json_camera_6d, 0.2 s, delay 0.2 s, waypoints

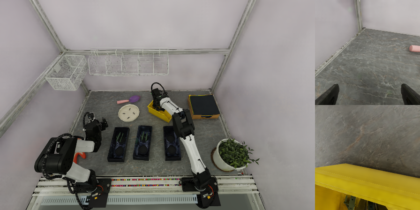R 20 17 1088, 3 18 98, 91 41 -10, 10. L -429 111 919, -39 -48 79, 92 -29 27, 92. Camera 877, -1 -63 -78
{"right": {"position": [0.020, 0.017, 1.088], "rotation": [0.421, -0.894, 0.153, 0.906, 0.410, -0.101], "gripper": 0.010}, "left": {"position": [-0.429, 0.111, 0.919], "rotation": [-0.102, -0.827, -0.553, 0.917, -0.294, 0.270], "gripper": 0.092}}

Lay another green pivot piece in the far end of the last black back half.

{"right": {"position": [0.020, -0.009, 1.057], "rotation": [0.419, -0.896, 0.149, 0.907, 0.408, -0.103], "gripper": 0.004}, "left": {"position": [-0.429, 0.110, 0.919], "rotation": [-0.102, -0.826, -0.554, 0.917, -0.294, 0.270], "gripper": 0.092}}
